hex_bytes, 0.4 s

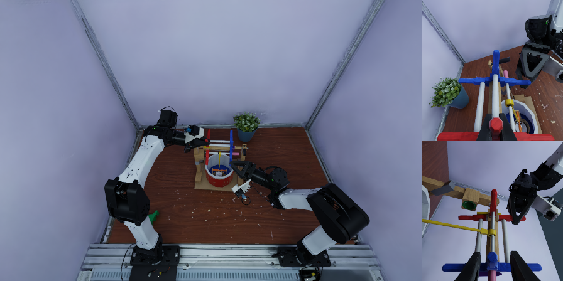R 76 660 408, -89 -14 44, -2 -94 -34, 37. L -32 580 469, 95 30 4, -6 32 -95, 10. Camera 895, -2 77 64, 100 3 0

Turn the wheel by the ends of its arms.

7FE8008247F6818800FFF800800800800800800FFF
